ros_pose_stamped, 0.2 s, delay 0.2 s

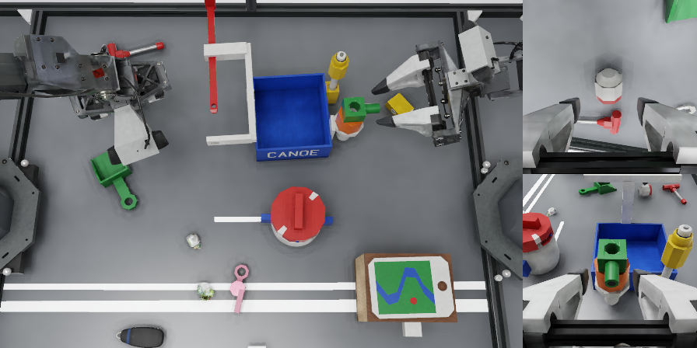R 155 -195 142, -7 93 -37, 100 8 1, 45. L 209 223 63, 32 11 -94, -34 94 0, 56. Camera -158 -16 821, 29 1 -96, 0 -100 -1
right_pose: {position: {x: 0.1550, y: -0.1948, z: 0.1416}, orientation: {x: -0.560, y: -0.608, z: -0.384, w: 0.412}}
right_gripper: {position: 0.0447}
left_pose: {position: {x: 0.2089, y: 0.2228, z: 0.0629}, orientation: {x: -0.172, y: 0.970, z: 0.028, w: 0.171}}
left_gripper: {position: 0.0562}

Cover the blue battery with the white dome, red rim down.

right_pose: {position: {x: 0.1551, y: -0.1947, z: 0.1416}, orientation: {x: -0.559, y: -0.608, z: -0.385, w: 0.412}}
right_gripper: {position: 0.0458}
left_pose: {position: {x: 0.2125, y: 0.2246, z: 0.0501}, orientation: {x: -0.176, y: 0.969, z: 0.028, w: 0.174}}
left_gripper: {position: 0.0564}
